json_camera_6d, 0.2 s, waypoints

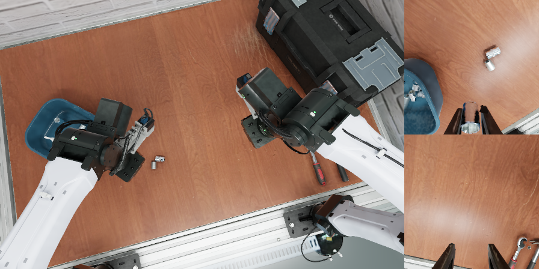R 129 -22 622, -12 0 99, 87 -49 10, 40. L -185 66 658, 1 17 98, 81 58 -11, 18. Camera 768, 0 -21 -98
{"right": {"position": [0.129, -0.022, 0.622], "rotation": [-0.483, -0.874, -0.058, 0.868, -0.487, 0.100], "gripper": 0.040}, "left": {"position": [-0.185, 0.066, 0.658], "rotation": [0.589, -0.797, 0.133, 0.808, 0.578, -0.114], "gripper": 0.018}}

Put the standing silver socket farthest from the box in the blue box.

{"right": {"position": [0.129, -0.022, 0.622], "rotation": [-0.483, -0.873, -0.058, 0.868, -0.487, 0.098], "gripper": 0.041}, "left": {"position": [-0.246, 0.007, 0.669], "rotation": [0.521, -0.853, 0.038, 0.852, 0.517, -0.085], "gripper": 0.005}}
